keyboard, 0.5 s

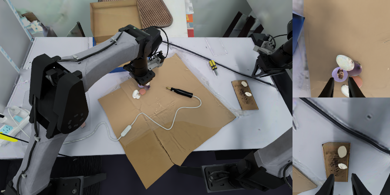R 479 473 335, 0 100 1, 100 0 8, 30. L -1 526 326, 8 99 7, 65 0 -76, 25. Camera 564, 3 90 43, 100 -3 0

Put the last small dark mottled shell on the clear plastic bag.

R> x1 L> f1 x1
